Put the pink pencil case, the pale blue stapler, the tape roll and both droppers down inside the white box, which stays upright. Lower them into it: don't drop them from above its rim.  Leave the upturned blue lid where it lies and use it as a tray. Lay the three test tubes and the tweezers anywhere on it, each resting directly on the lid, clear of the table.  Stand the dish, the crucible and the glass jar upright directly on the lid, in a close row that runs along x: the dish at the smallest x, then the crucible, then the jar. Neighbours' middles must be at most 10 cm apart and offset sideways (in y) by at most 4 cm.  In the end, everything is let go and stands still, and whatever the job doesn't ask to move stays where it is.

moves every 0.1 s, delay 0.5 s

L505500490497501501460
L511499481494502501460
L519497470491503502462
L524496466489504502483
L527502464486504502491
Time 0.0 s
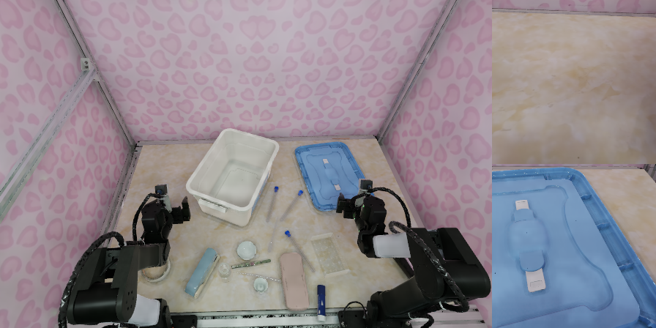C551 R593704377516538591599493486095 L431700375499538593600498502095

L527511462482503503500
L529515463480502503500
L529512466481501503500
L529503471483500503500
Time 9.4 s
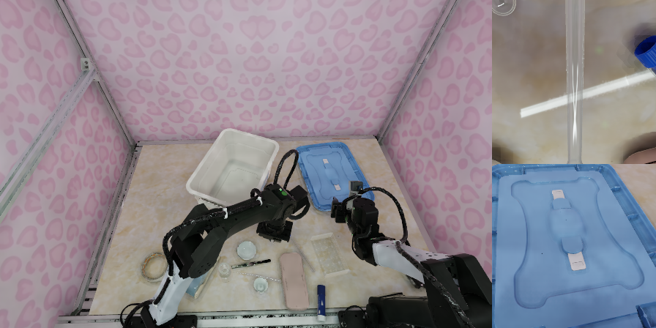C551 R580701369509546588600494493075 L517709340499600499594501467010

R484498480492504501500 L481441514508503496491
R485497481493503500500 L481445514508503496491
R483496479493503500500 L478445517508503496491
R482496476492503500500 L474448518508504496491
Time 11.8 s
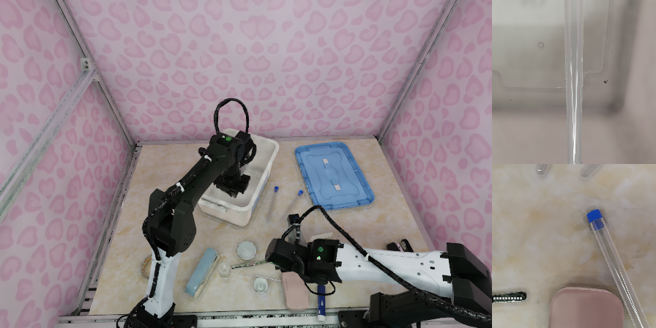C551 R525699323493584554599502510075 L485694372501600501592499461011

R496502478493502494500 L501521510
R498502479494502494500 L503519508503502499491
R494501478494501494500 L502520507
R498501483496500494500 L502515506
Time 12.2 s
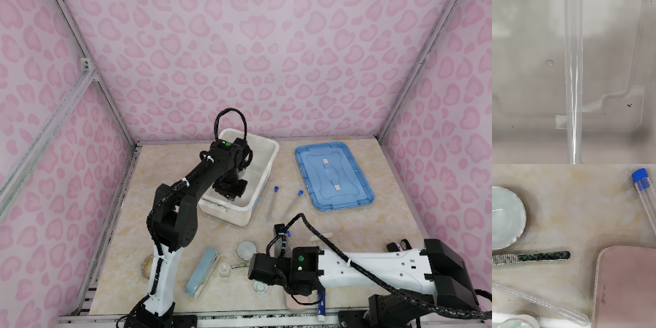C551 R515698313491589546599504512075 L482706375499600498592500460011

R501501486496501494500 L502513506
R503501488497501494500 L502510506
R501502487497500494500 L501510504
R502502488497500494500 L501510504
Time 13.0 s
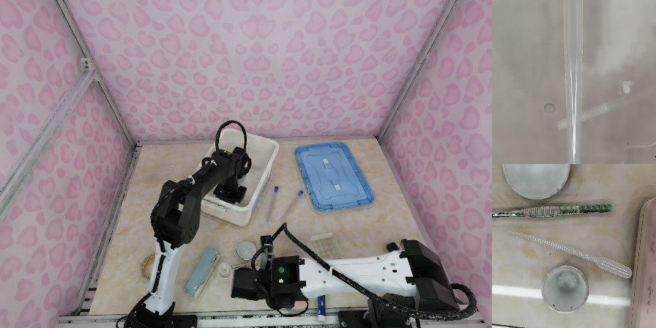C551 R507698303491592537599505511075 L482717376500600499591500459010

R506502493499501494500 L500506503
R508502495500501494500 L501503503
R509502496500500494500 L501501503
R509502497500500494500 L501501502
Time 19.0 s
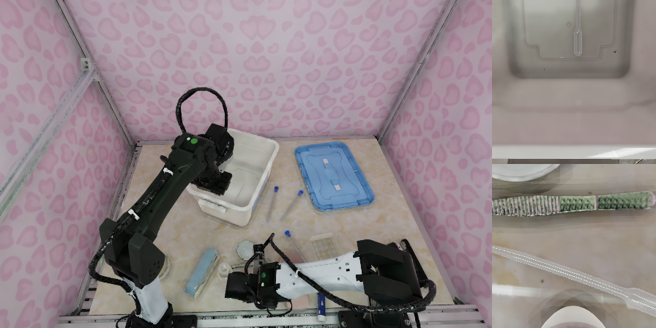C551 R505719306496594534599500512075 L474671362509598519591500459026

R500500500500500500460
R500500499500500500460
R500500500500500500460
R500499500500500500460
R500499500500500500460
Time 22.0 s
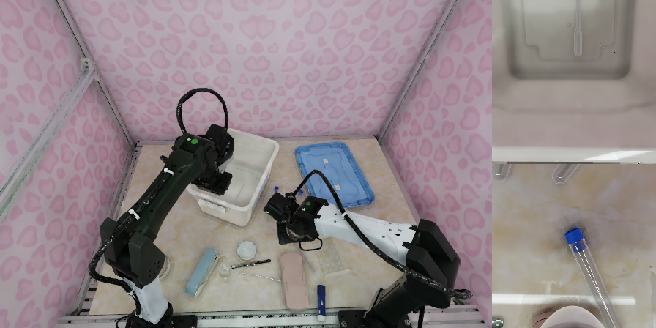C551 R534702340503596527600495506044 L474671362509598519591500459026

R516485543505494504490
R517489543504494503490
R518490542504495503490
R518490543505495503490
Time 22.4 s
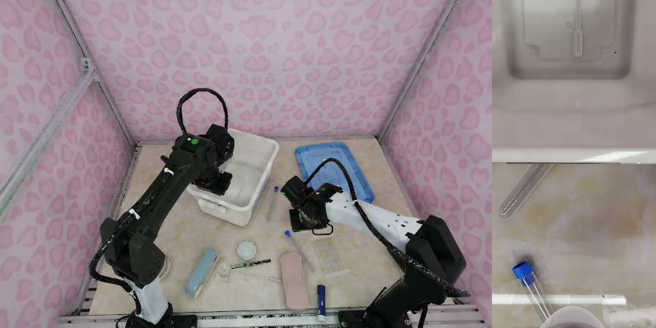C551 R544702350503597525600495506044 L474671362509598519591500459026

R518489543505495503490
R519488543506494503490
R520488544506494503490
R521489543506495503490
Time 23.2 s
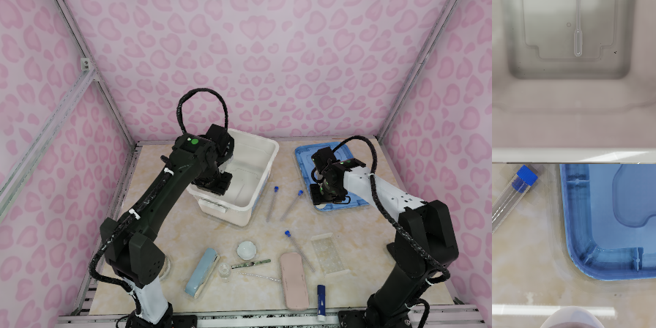C551 R563701372501597525600497507044 L474671362509598519591500459026

R524491541506495502490
R525492539505495502490
R524493538505495502490
R524494537505495502490
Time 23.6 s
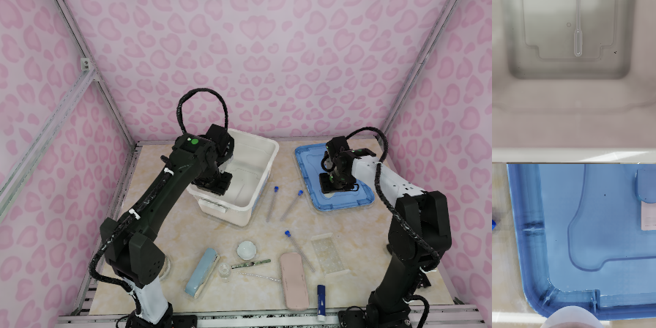C551 R572701383500596527600498508044 L474671362509598519591500459026

R524495536505495502490
R525497536505495502490
R525500536505495502490
R524503535504496502490
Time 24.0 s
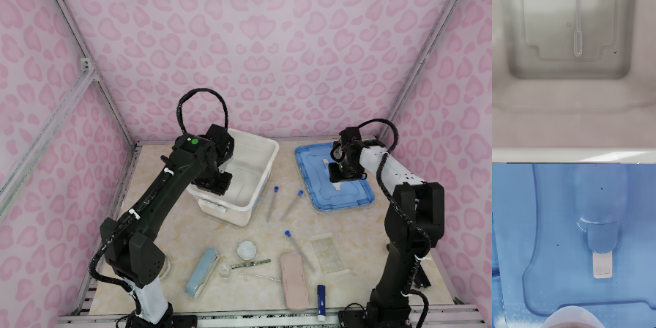C551 R583702395499596529600498509044 L474671362509598519591500459026

R514500525504496501490
R509504521503496501490
R506506518503496502490
R507506522504496502490
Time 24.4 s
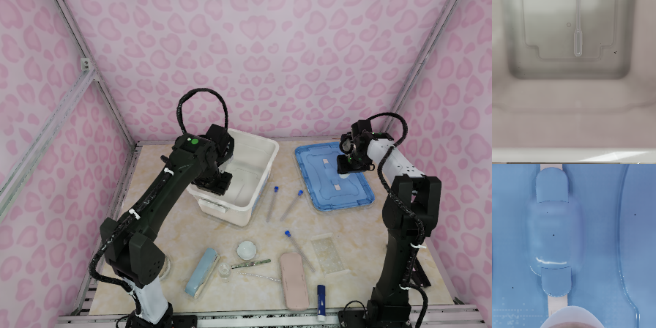C551 R593704405498595532599499510044 L474671362509598519591500459026

R504504517504497502490
R503503513504498501490
R500501511505498501490
R497502512505498501490
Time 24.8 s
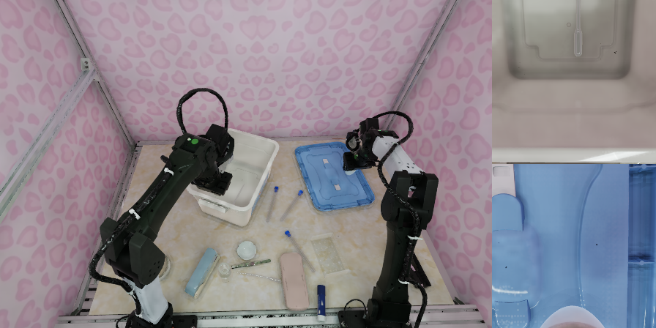C551 R599708411497595532599499512044 L474671362509598519591500459026

R497505511505498501490
R497508510504498501490
R497509509503499501490
R497508509504499501490
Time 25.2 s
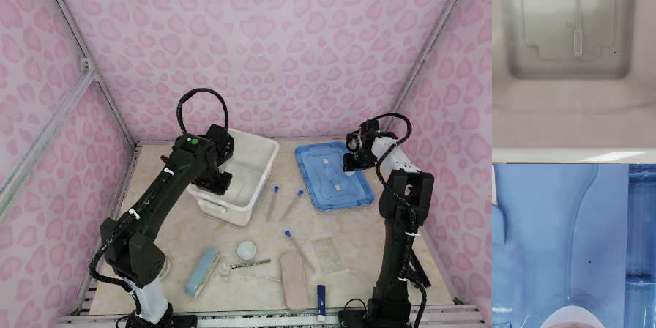C551 R601712412496595531599500513044 L474671362509598519591500459026

R497508509504499501490
R497505508504499501490
R498500509504499501490
R497500508503499501490
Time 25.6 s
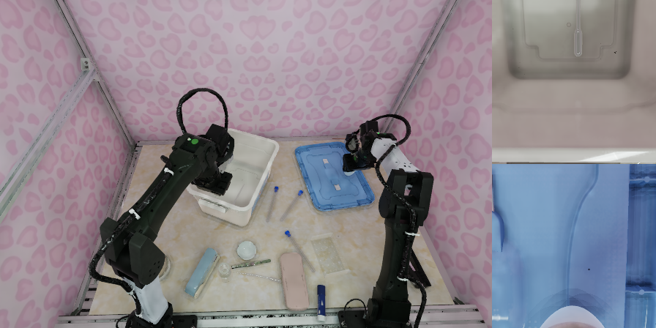C551 R601714413496595531599500513044 L474671362509598519591500459026

R497500507503499502490
R497500507503499502490
R497500507503499502490
R498500506
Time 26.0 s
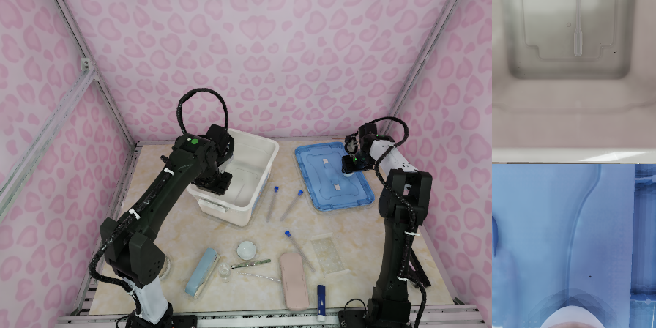C551 R601716414496595532599500514044 L474671362509598519591500459026

R499501504
R499500503
hold
hold
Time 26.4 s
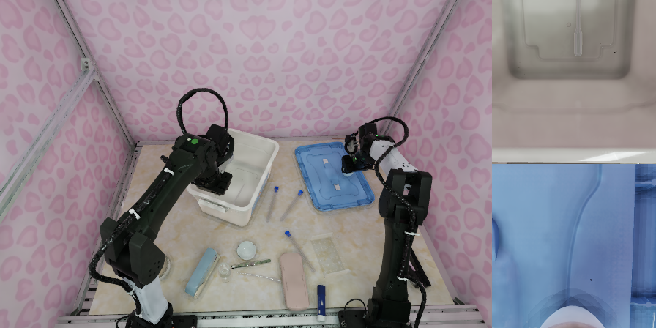C551 R600716414495594533599500514044 L474671362509598519591500459026

hold
hold
R501501499499500499518 L500500500500501500513
R501501499499500499518 L500500500500501500513
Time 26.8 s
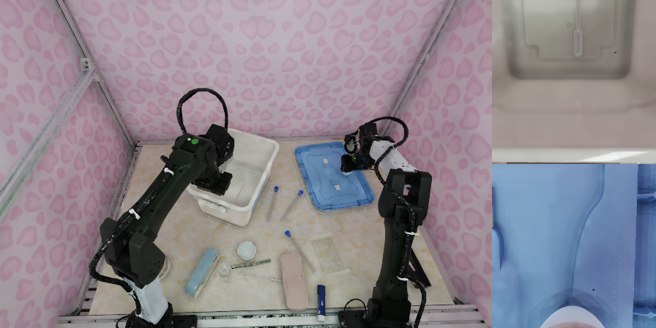C551 R600716415494594535599501514044 L474671362509598519591500459026

R500501499499500499516 L500500500500500500507
hold
R501496500
R501495500
R500481500 L502499493500506499500
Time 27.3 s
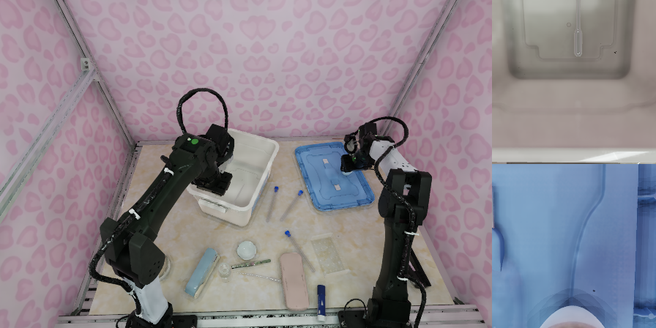C551 R600717415494594535599501515060 L474671362509598519591500459038

R500466499 L504499486501511498500
R491458494499504501500 L507498478502517497500
R483457486497507502500 L509491473505521495500
R483469482496507502500 L510484480507518494500
R474469479495509503500 L512483479508520492500
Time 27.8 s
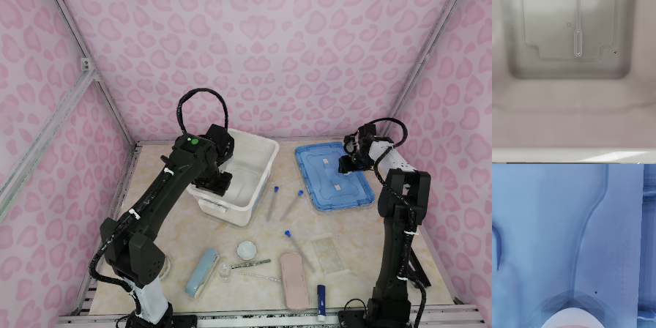C551 R600717415494594533599501515060 L474672362509598518591500458038

R470464479496512504500 L512488478507521492500
R465463476496515504500 L513493472506525492500
R462465475495517505500 L515493471507526492500
R462470473495518505500 L516494472507527491500
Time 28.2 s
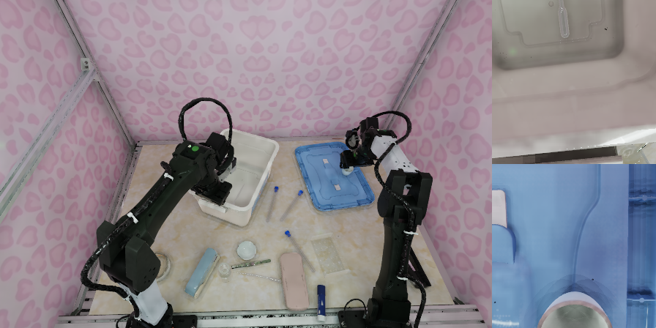C551 R598711413494595530599503511060 L475674354512598514583498445038

R464477470493518505500 L517496473507527491500
R465483468491519505500 L517500475507528490500
R465485467491519505500 L517503476507528490500
R465485467491519505500 L518506477507528490500
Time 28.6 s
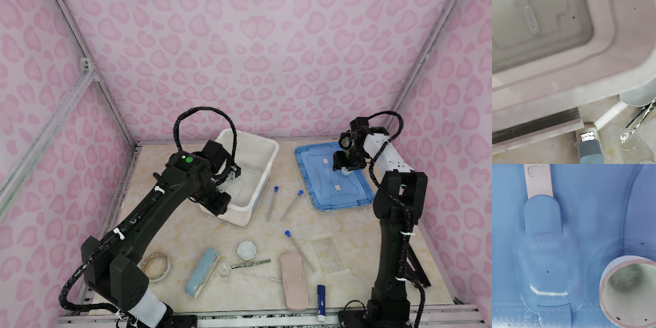C551 R587707408493597524600507501060 L476674346519597513570495429038

R464484467491519505500 L519506478507528490500
R464483468492519505500 L520508479507528489500
R463484468492518505500 L519509480507528488500
R463485466491518506500 L519510480507528488500
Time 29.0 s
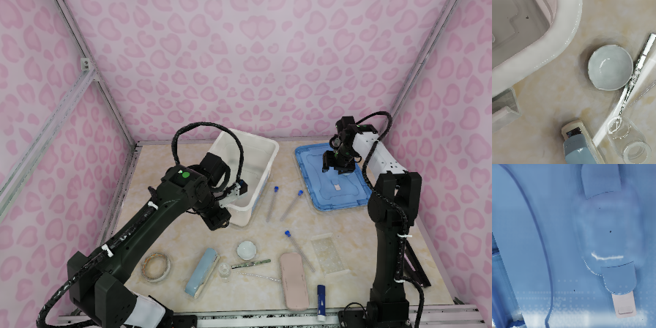C551 R575705402491598517598512486060 L479677337528596509550493414038

R462485467491518506500 L519509480507528488500
R474484474494514505500 L517502486507521489500
R477484476494514505500 L516501488506519489500
R479484477495513505500 L516501488506518490500
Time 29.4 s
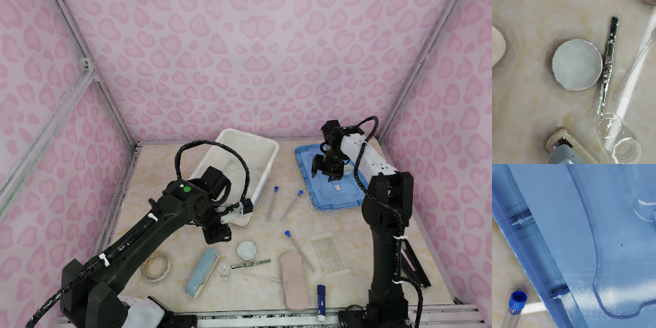C551 R564705394490599509595512470060 L482684330534594502527492404038

R479484477495513504500 L515503486505518490500
R482484480496509503500 L513500489504514492500
R484484482497508503500 L511497492504512492500
R487484483497507503500 L511496493504510492500
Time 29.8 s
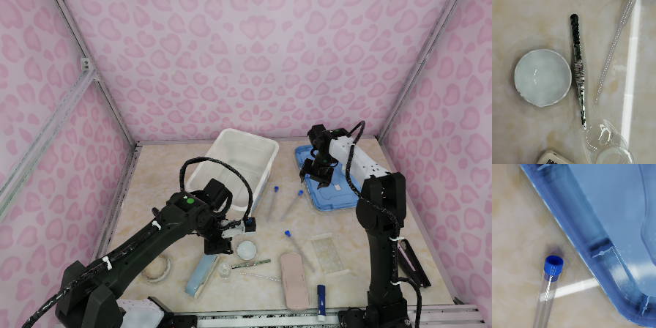C551 R554705388487599503590513457060 L484689324539592496506494400038

R488485483497507503500 L510498491503510492500
R488485483497506503500 L510498490503509493500
R489485483497505503500 L510496492503509493500
R490484484498505503500 L510495493503508493500
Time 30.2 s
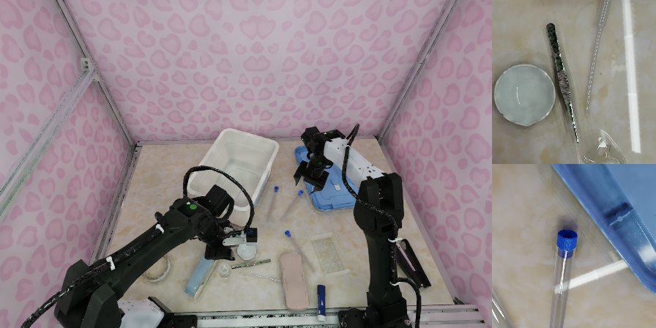C551 R548705385485599500585513449060 L486692321542591493492496400038

R490484484498505502500 L509495493502508493500
R491484484498504502500 L508496492502508493500
R492484487499503502500 L508495493501506494500
R495484488 L507494494501505494500
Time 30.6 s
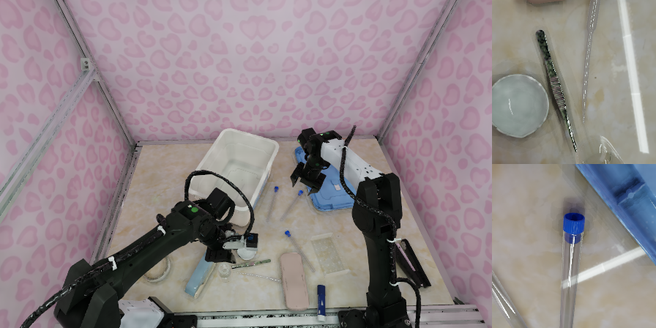C551 R545705383483599498582513444060 L487694319543590491485497401038

R498484489 L507492496501503494500
R499484489 L507492496501503495500
R499485489 L506493496501502495500
R498486491 L506493496501502495500
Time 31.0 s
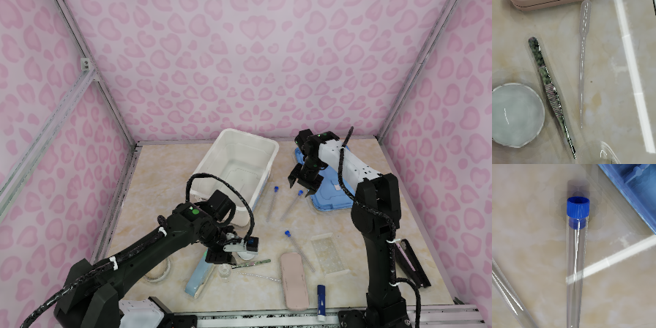C551 R543705381482598497580513442060 L487695318544589489480498402038

R498491494 L505493497501502496500
R499499497 L504495498500502497500
R500504498 L502498499
R501504499
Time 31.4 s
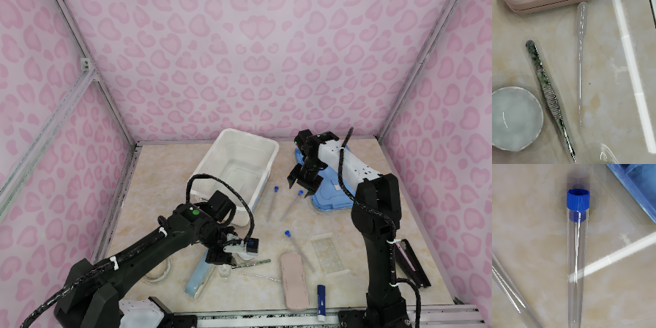C551 R543704380482598497579513440060 L488695318545589489479498402038

R501504500
R500503501
R500503501
R500503501
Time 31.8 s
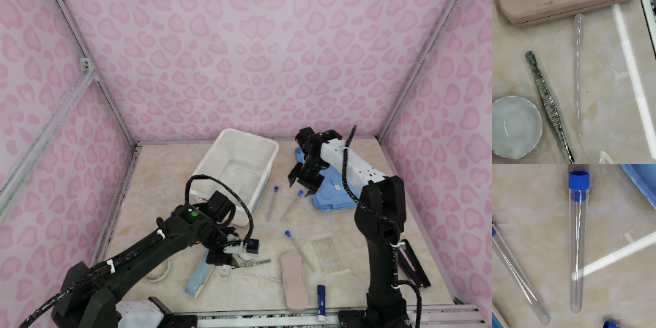C551 R542700379481598498579514440060 L489694317548587488477500403038

R500503501
R500503501
R500503501
R499506501500500498482 L508504499500499499500
R497510500500500496482 L517508497500500497500
R495516500501500494491 L526515495499500496500
R494521499501500491500 L531521493497499495500
R494525501502501490500 L534524493496498494500
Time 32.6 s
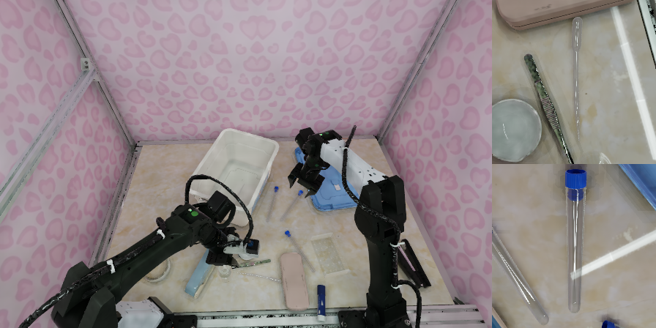C551 R542701378481598497579514440060 L489694317548587488476500403038

R496526503503501489500 L536523494497497493500
R498529504503502489500 L538522495498497492500
R499530504503502489500 L538522496498497491500
R500530505503502490500 L536524497498497491500
